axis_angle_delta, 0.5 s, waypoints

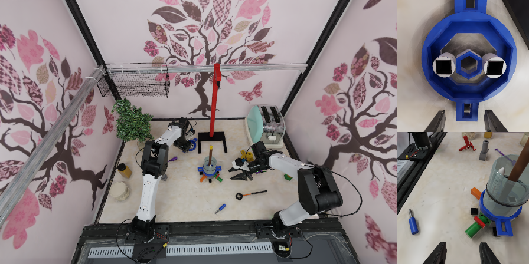R 235 -115 117, -8 87 -49, 100 9 -1, 35. L 461 146 30, 11 -8 -99, -62 -79 -1, 41. Camera -127 63 894, 65 -1 -76, -3 -100 -1

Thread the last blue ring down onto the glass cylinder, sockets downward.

right position: 0.0 0.0 0.0; rotation: 0.16 0.99 0.06 0.2; gripper: 3.6
left position: -0.2 -0.3 -1.2; rotation: -0.20 0.08 -0.98 0.5; gripper: 4.1
